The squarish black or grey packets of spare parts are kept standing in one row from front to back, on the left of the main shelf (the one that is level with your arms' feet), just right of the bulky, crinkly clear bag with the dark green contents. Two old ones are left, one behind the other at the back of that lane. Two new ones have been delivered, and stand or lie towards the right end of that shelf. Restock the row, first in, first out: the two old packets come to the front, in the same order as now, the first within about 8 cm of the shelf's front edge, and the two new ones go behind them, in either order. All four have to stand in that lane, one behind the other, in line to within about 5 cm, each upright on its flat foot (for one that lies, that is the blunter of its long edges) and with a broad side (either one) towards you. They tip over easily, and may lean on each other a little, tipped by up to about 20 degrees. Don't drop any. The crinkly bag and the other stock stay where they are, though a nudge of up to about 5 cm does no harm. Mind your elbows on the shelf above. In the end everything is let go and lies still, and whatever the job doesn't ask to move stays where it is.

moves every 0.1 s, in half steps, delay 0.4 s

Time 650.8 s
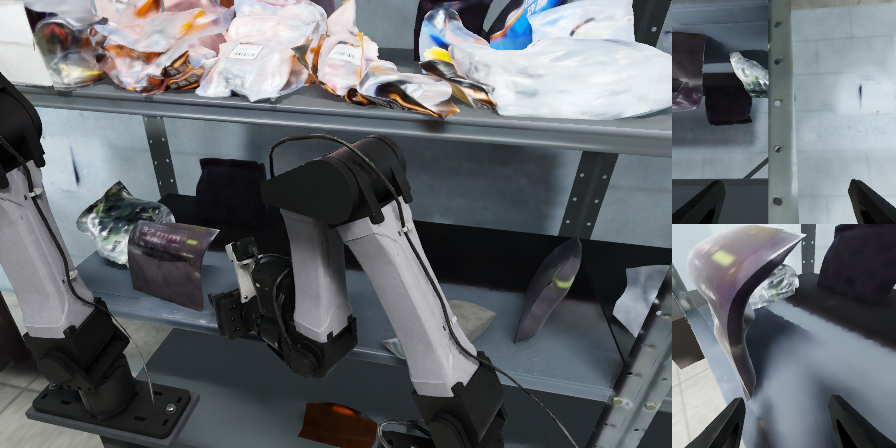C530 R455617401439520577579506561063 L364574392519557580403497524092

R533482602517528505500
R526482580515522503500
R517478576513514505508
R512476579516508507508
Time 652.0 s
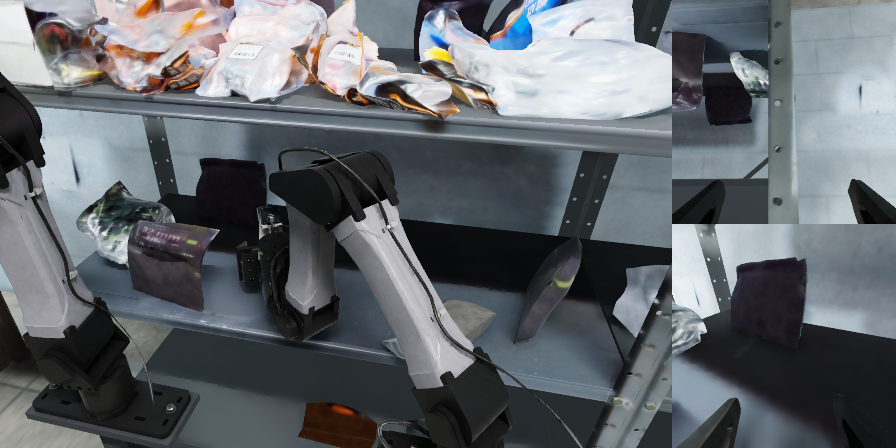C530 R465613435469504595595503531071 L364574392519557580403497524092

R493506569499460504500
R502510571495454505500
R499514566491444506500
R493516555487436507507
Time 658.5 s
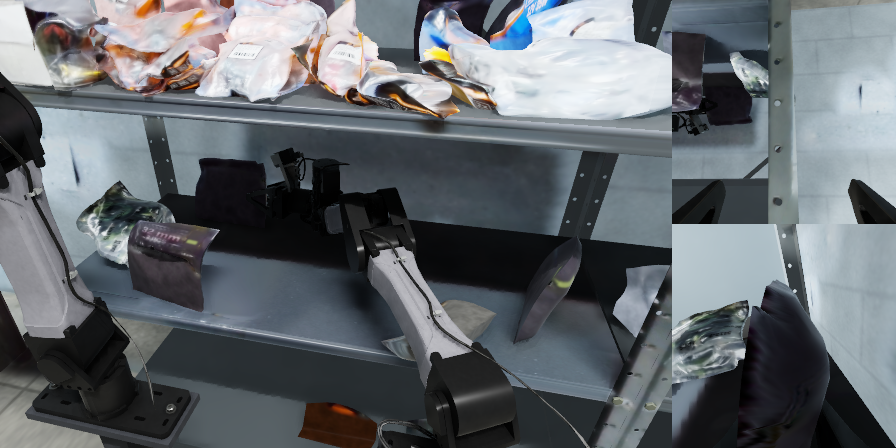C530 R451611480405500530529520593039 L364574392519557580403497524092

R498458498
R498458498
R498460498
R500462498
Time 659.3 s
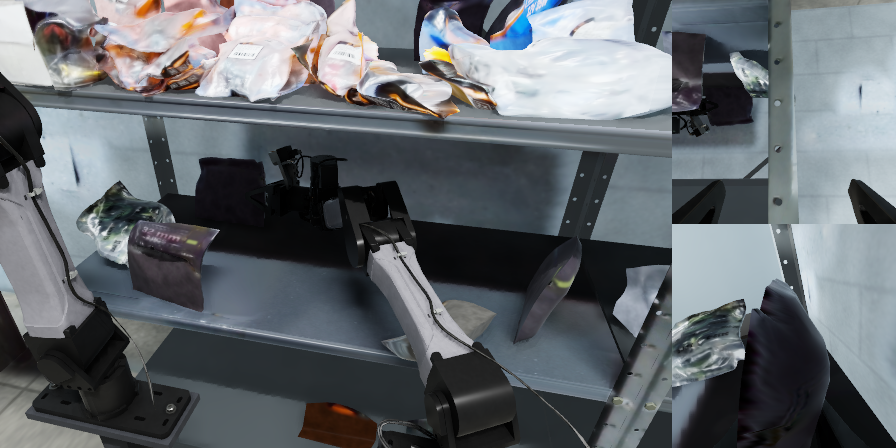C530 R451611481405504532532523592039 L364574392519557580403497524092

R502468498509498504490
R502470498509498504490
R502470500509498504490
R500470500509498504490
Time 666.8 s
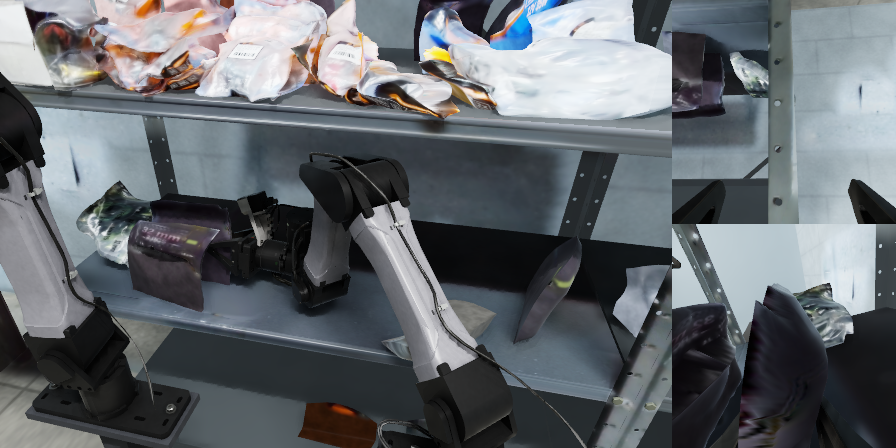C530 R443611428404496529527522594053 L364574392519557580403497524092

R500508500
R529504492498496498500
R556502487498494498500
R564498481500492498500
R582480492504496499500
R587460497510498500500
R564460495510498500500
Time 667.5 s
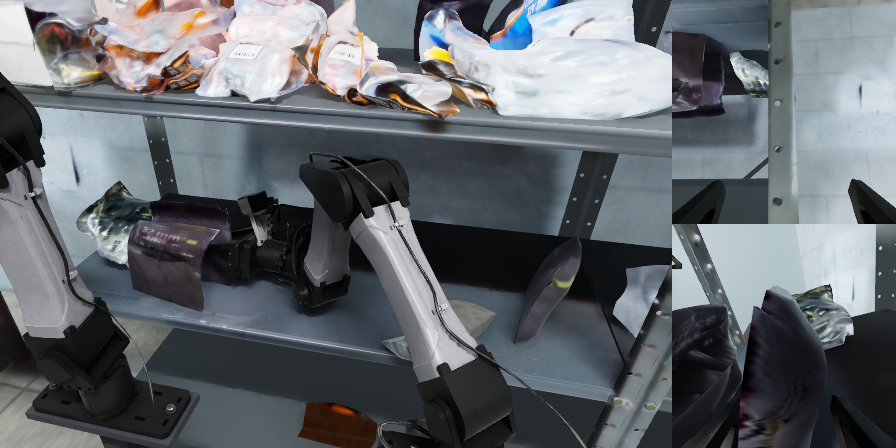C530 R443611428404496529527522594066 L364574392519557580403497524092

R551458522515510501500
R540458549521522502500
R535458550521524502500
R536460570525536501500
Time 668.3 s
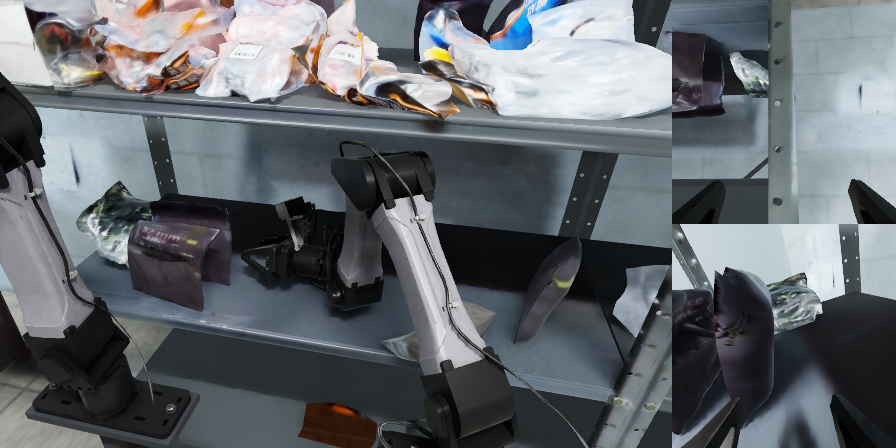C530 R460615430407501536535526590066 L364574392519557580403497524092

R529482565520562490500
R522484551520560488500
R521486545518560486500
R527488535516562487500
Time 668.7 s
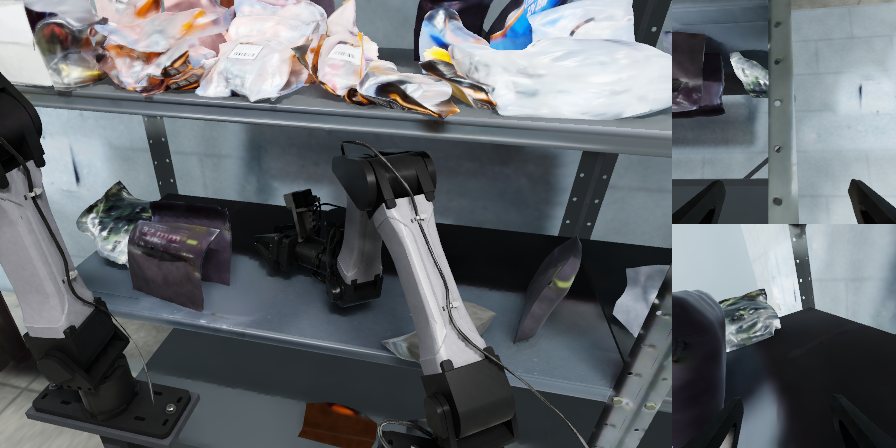C530 R465613441418500558557518580066 L364574392519557580403497524092

R532490528513564485500
R537492513511564485500
R541492500509564484500
R546494474507564484500
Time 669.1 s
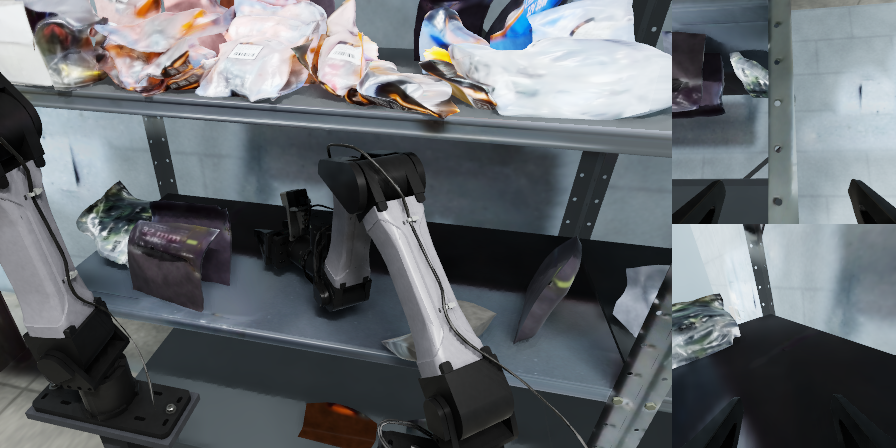C530 R466614446434500575575511566066 L364574392519557580403497524092

R550492455505566483500
R555484438503564485500
R555468430504562487500
R554454444507550493500
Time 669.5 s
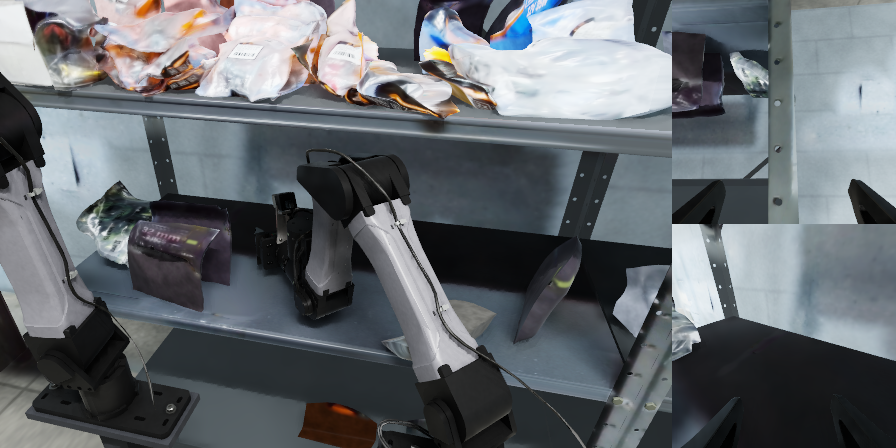C530 R468615447460502592592502540066 L364574392519557580403497524092

R558454444501546485506
R561458439494542481506
R551460451495534483500
R549470447485528476500
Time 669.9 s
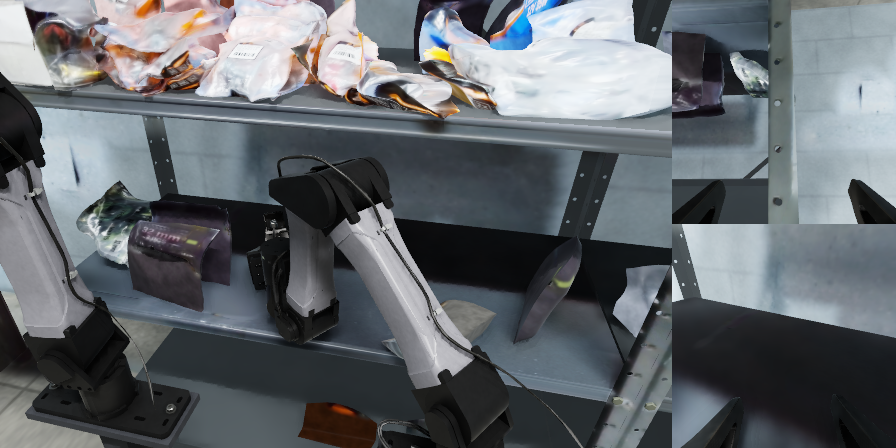C530 R471619437482508598598493518066 L364574392519557580403497524092

R556488442474528471500
R566498432462524465500
R564500430458522464500
R567508429454518462500
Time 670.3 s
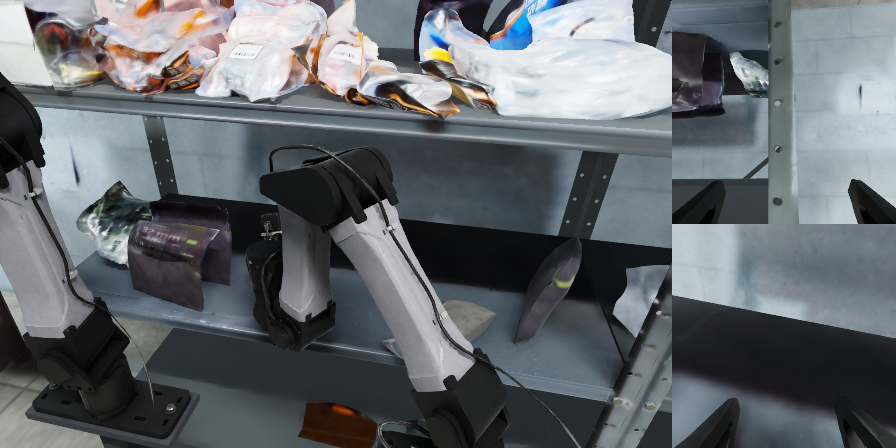C530 R476614427502510600599486499072 L364574392519557580403497524092

R573520426449516459500
R579528417444514456505
R582530412444514454505
R585524407446514454500
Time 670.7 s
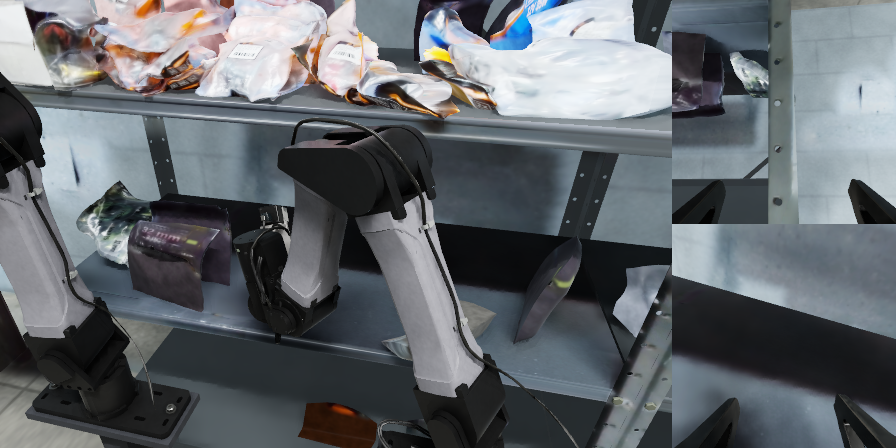C530 R482610418513522597596474493072 L364574392519557580403497524092

R584514408448516455500
R581500406453516456500
R581492404454516456500
R569490425466514464500
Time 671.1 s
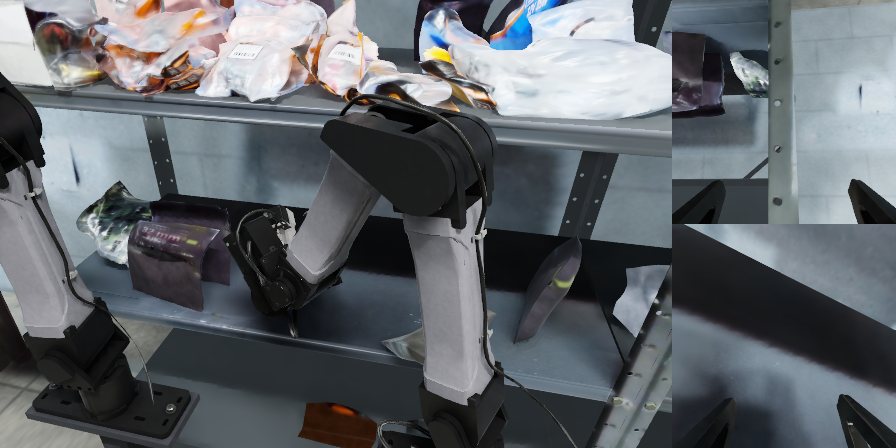C530 R490611408522542588591458498076 L364574392519557580403497524092

R573488424466514464500
R574486420464516464500
R560484433470512471500
R565486428469514467500
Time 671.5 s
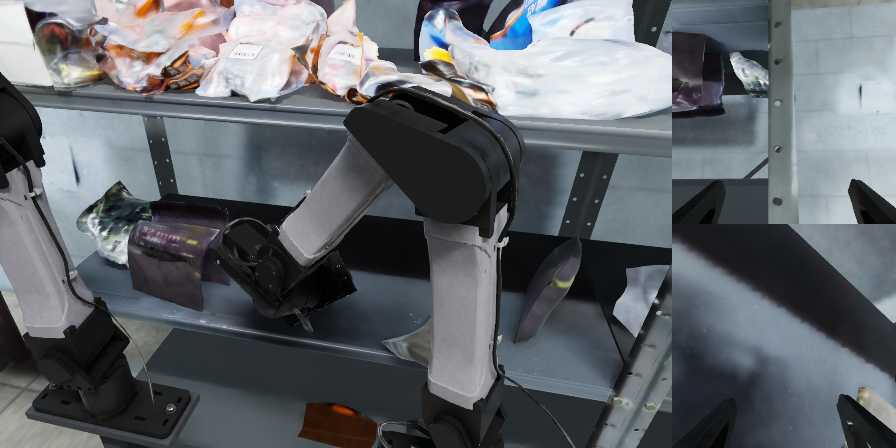C530 R497613397534555576582443504076 L364574392519557580403497524092

R574490420466514462500
R562490434471512467500
R568498431468514462500
R574502430465516458500
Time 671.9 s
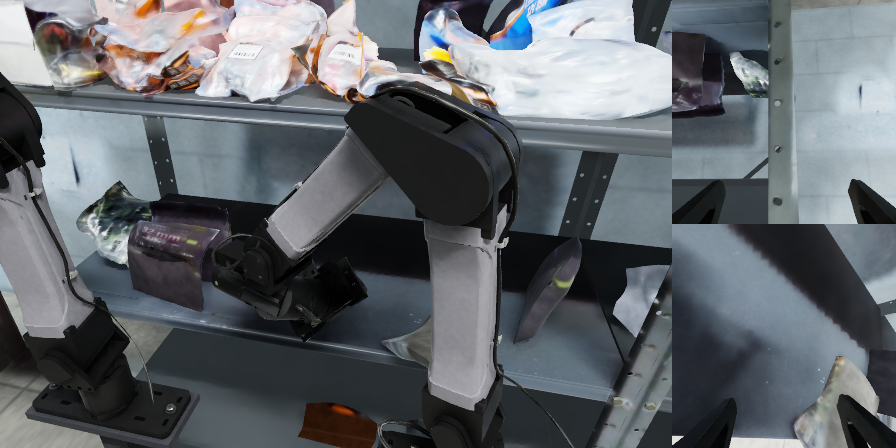C530 R502613389544560567576435508076 L364574392519557580403497524092

R564498440470512461500
R564498442472512461500
R563498447472512463500
R563500449472512461500
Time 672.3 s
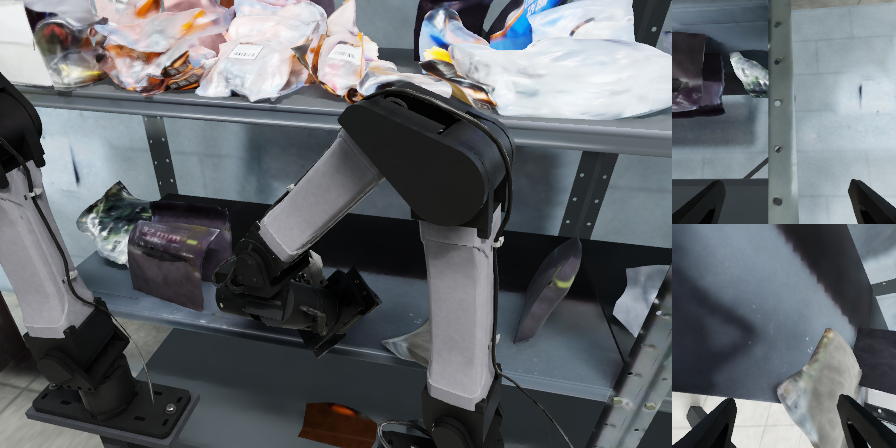C530 R509615380555562556568428513076 L364574392519557580403497524092

R556494456476510464500
R555490458477510466500
R553488461479508467500
R552488463479508467500
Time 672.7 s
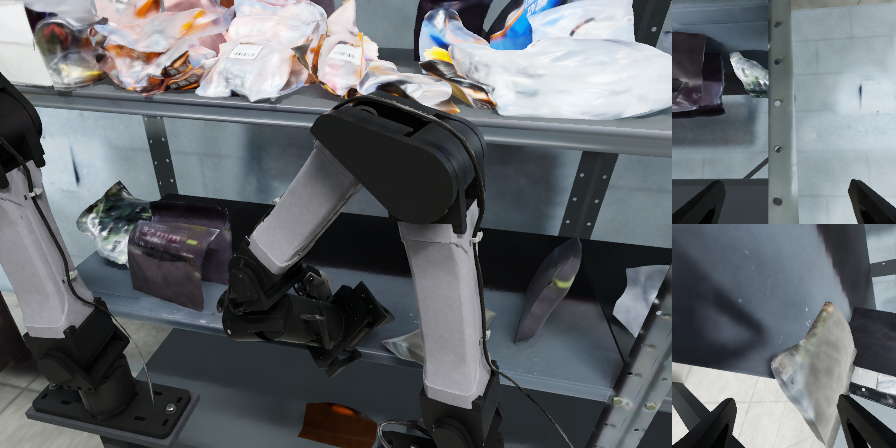C530 R513618375563562547562423517076 L364574392519557580403497524092

R552486465479508467500
R552486465479506467500
R552484465479506467500
R552482465479508467500
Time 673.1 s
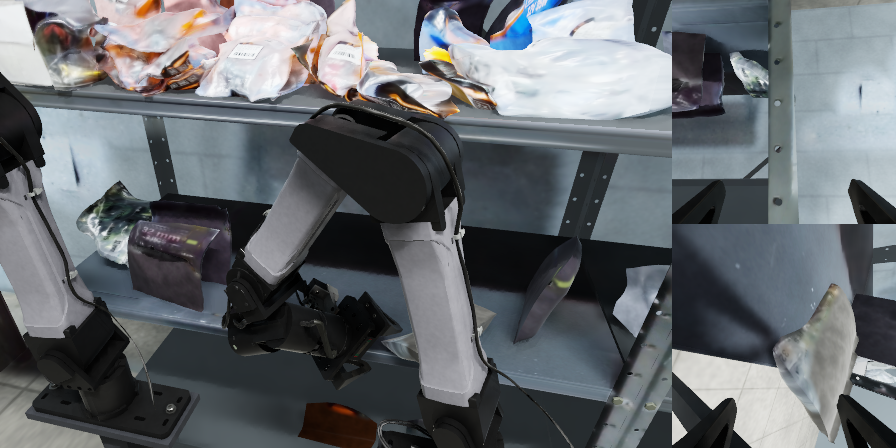C530 R516621372569560540557420520076 L364574392519557580403497524092

R551480467479506467500
R549474470482506471500
R544470475484504473500
R544468475487504474500
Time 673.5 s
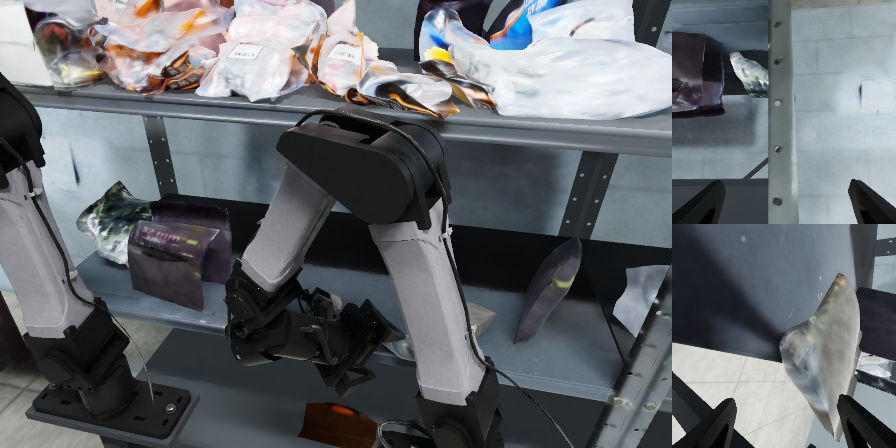C530 R518623370573558536554419522076 L364574392519557580403497524092

R542468477487504474500
R542470477487504474500
R540472478487502476500
R533474481487502478500
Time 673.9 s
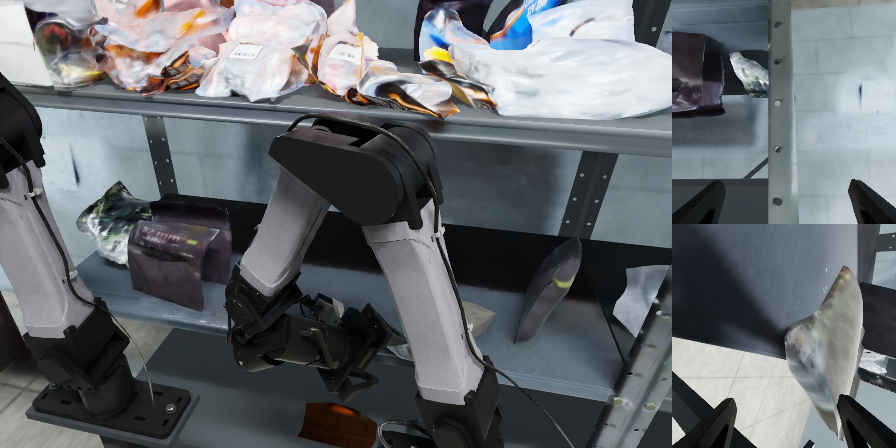C530 R519624369574557534552418524076 L364574392519557580403497524092

R526478487489500484500
R516482491491500487500
R511486494494500491500
R507490496497500495500
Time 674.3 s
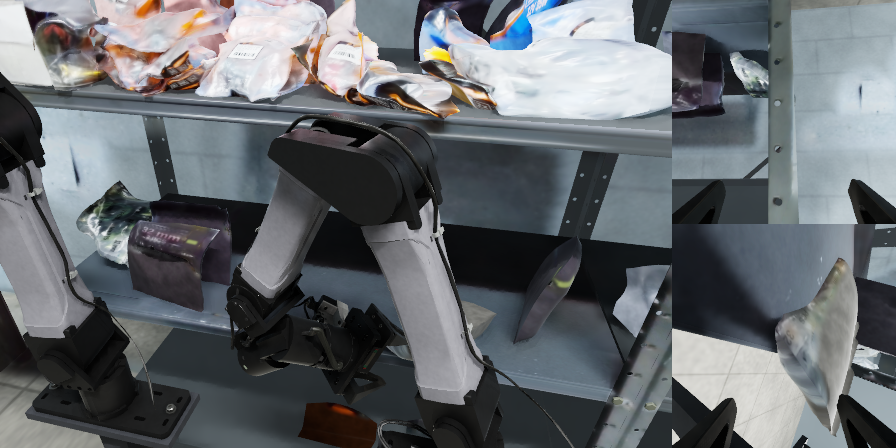C530 R521623368577555533549416525076 L364574392519557580403497524092

R504496499
hold
hold
hold
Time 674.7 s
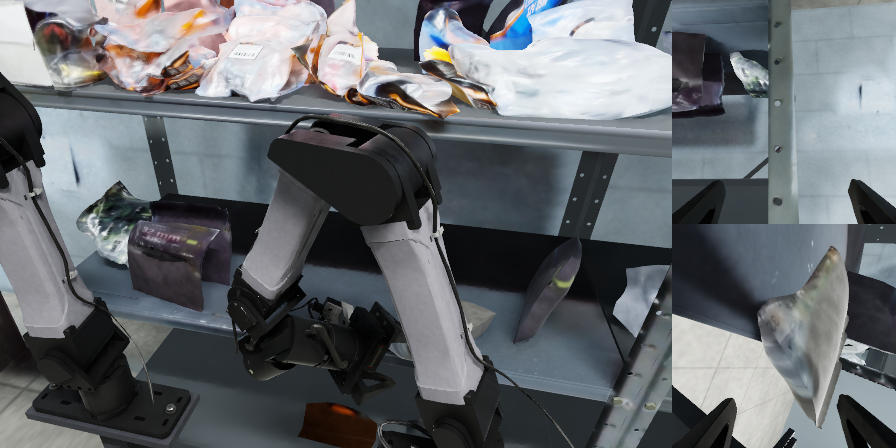C530 R523621366580551531544415528076 L364574392519557580403497524092

hold
R511504506503498495500
R522508510506496489500
R529510515509492484505
R529512523513488485505
R524512528518486488500
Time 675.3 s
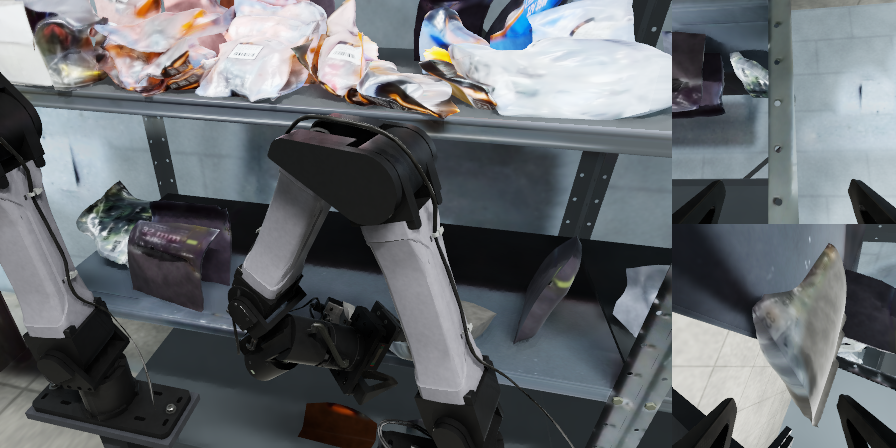C530 R524621366581550530543414528076 L364574392519557580403497524092

R519514533520484490500
R513516532521484492500
R510516531521486494500
R501514526518488500495
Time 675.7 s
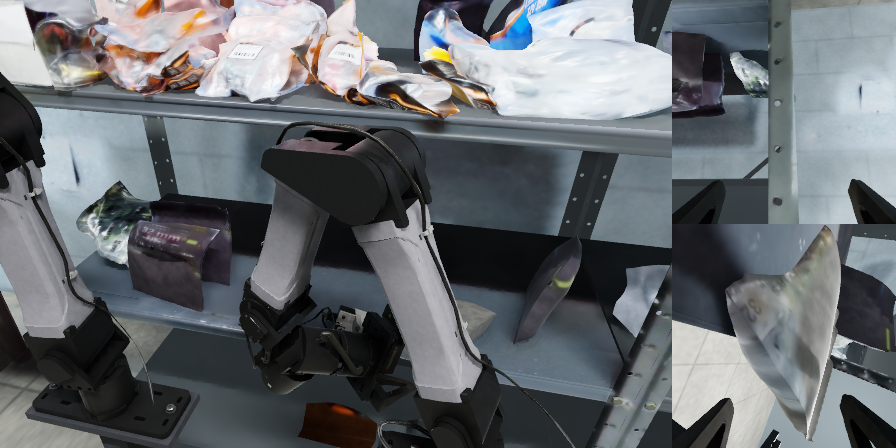C530 R531621366586541531532410530081 L364574392519557580403497524092

R493512524517490505495
R487510519514492509500
R489512516514494509500
R489512515512496508500
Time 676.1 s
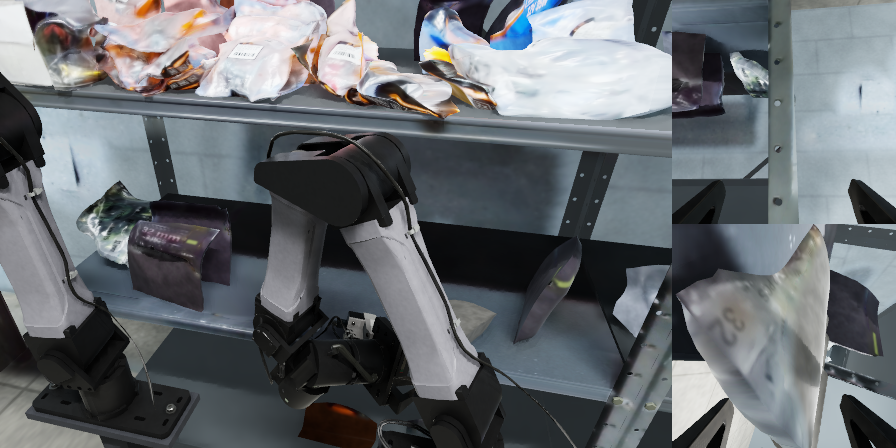C530 R535622367588532536522407528080 L364574392519557580403497524092

R489510515512496508500
R490506512509496506487
R493500507509496502487
R495494505508498498481
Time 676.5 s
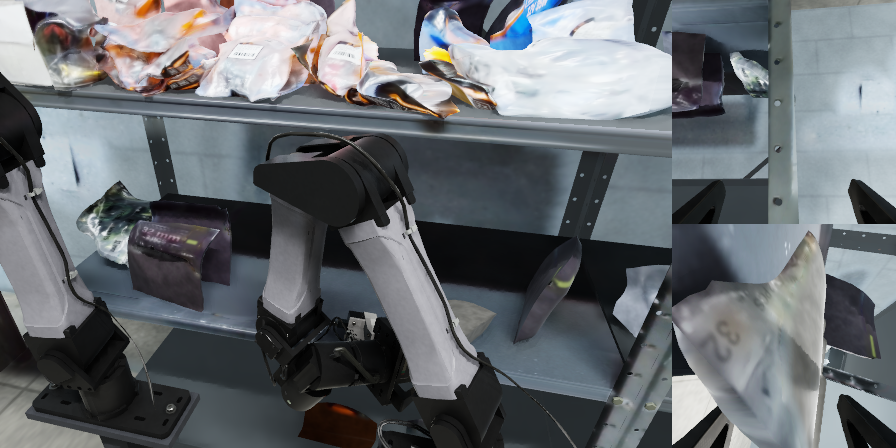C530 R535622368587531538522406527077 L364574392519557580403497524092

R496488503507498495487
R496482503509500492482
R496476503508500488488
R496478501504500491460
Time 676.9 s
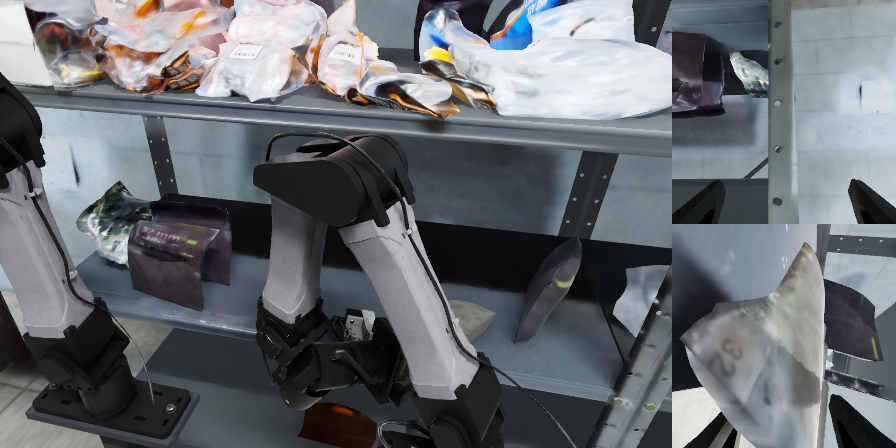C530 R534622370586531541524405523061 L364574392519557580403497524092

R496480501500498492460
R496480501498496492460
R496480501496496491460
R496480501496496491460
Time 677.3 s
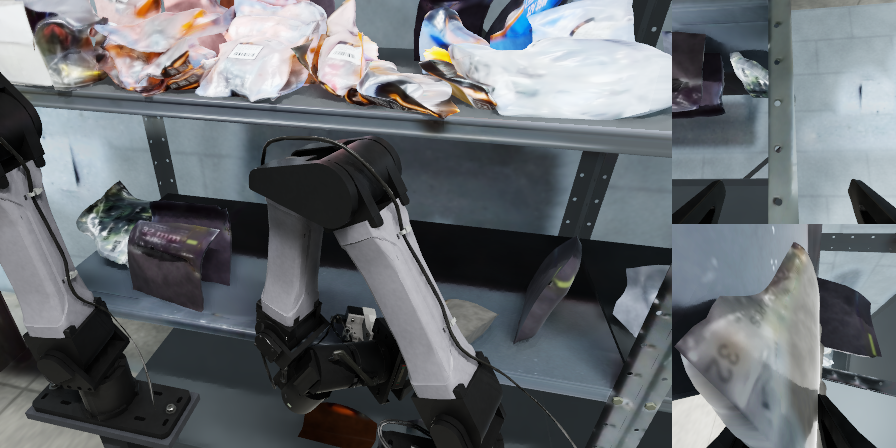C530 R535622370587528541523404517044 L364574392519557580403497524092

R496480501496496491490
R498482500496496491490
R500476500498498490490
R502472500500498490490
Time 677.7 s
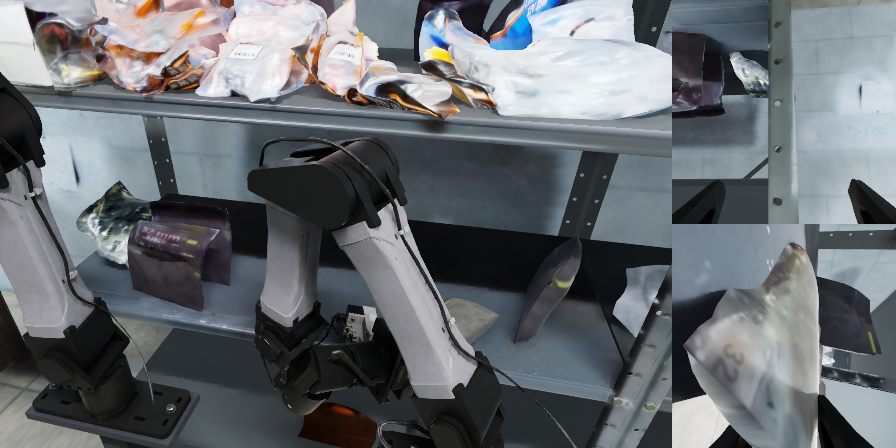C530 R535622370587528541523404515043 L364574392519557580403497524092

R500468500500498492490
R500466500
R500474500
R498480502
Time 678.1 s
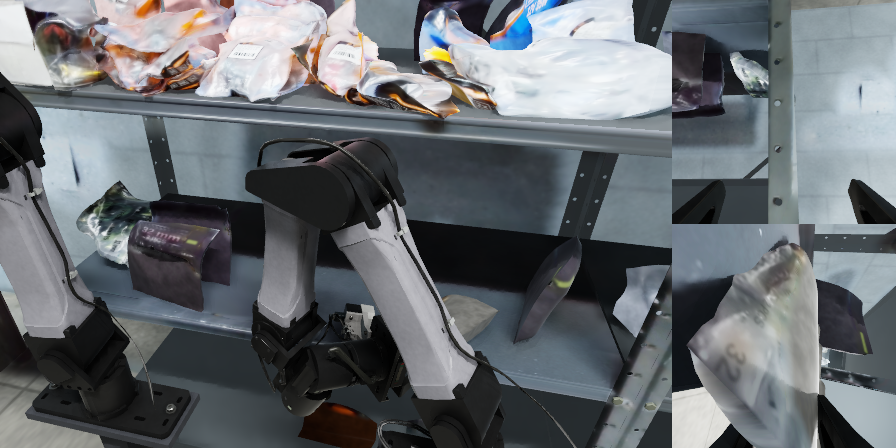C530 R534620370587526542521404516042 L364574392519557580403497524092

R496486503
R496490503503502505490
R496492501503502505490
R498492500503502505490
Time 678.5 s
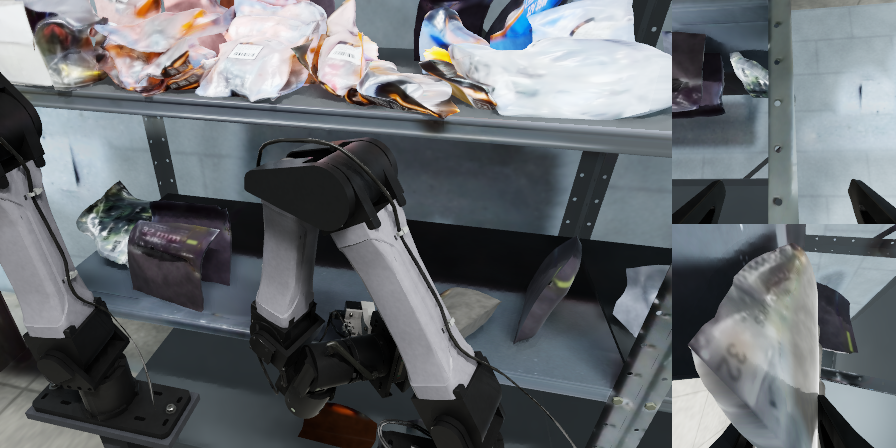C530 R535617370588521543515403517042 L364574392519557580403497524092

R498494500
hold
hold
hold
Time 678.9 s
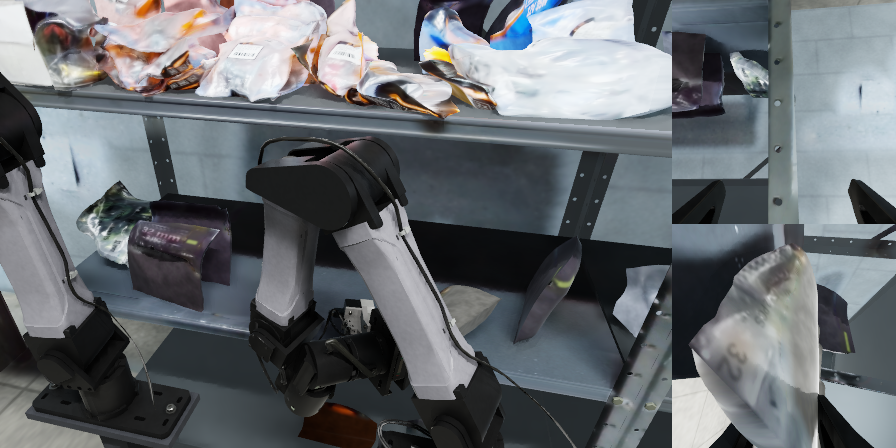C530 R534616370588521543515403517042 L364574392519557580403497524092

hold
R492500512504498507490
R482500524505494513490
R466500544511488522490
R455504558512482528490
R445510570517478535490
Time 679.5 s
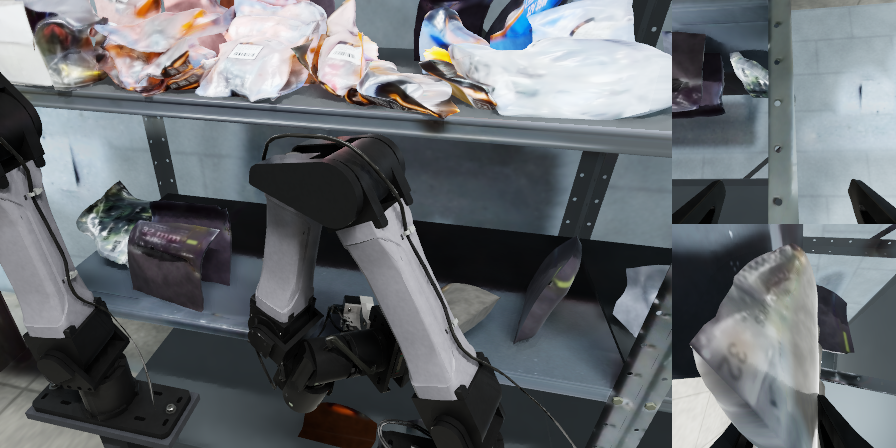C530 R534615370587522543517403516042 L364574392519557580403497524092

R438514576522476538490
R430514579526474540490
R425514582531476541490
R421512583535476542490
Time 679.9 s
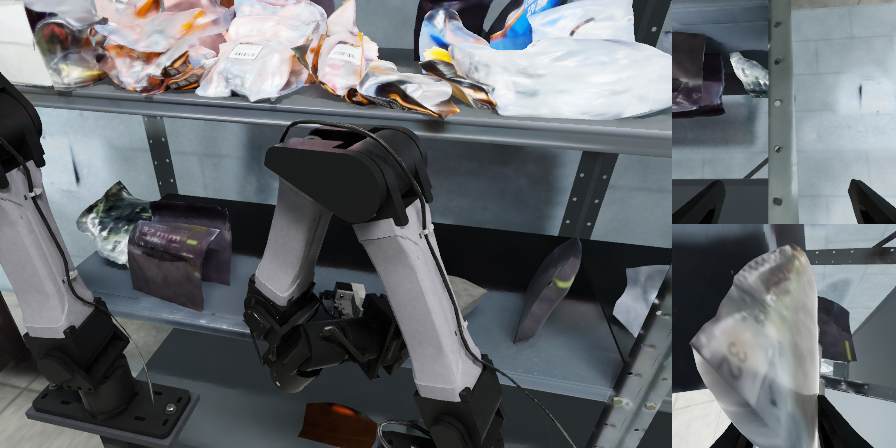C530 R530613375583529547526404513042 L364574392519557580403497524092

R421508583539478543490
R419504584542478545490
R423500583544480544490
R421496583546482544490
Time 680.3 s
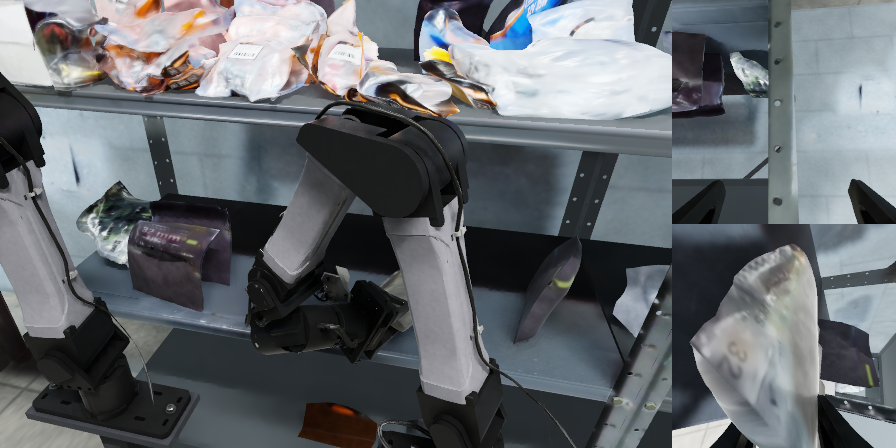C530 R522614382572540557543410509042 L364574392519557580403497524092

R417492586548484545490
R413486587549484549490
R410482589549484553490
R406480590549484560490
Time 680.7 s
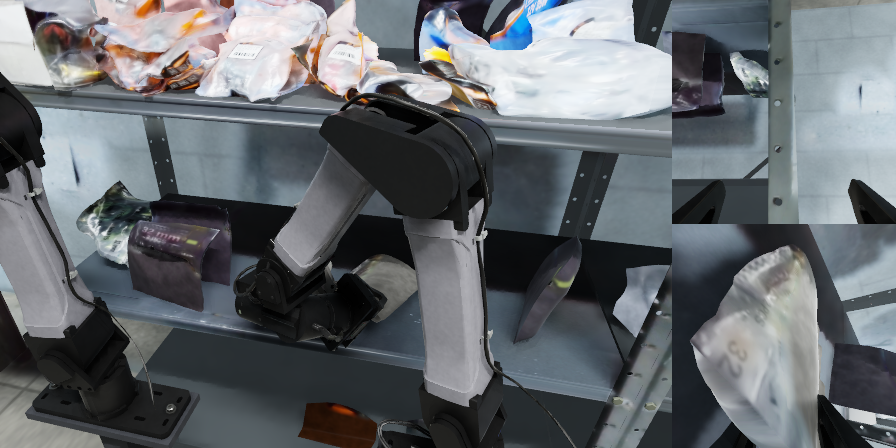C530 R514616389559546566558418505042 L364574392519557580403497524092

R402476589547482562490
R404476589549482560490
R407476588548482556490
R410474589550480555490
